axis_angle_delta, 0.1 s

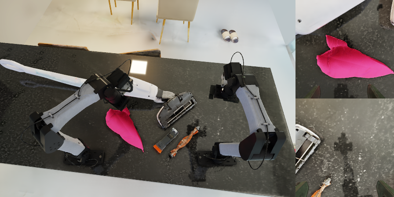R 264 -351 202, 28 -6 -96, -18 -98 1, 92. L 220 152 213, 23 -15 -96, -59 -81 -2, 63. Camera -198 28 989, 50 -1 -87, 0 -100 1

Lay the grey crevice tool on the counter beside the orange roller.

right position: 0.0 0.0 0.0; rotation: -0.39 0.38 0.84 0.1; gripper: 9.2
left position: 0.5 0.9 2.0; rotation: -0.70 -0.72 0.02 3.2; gripper: 6.3
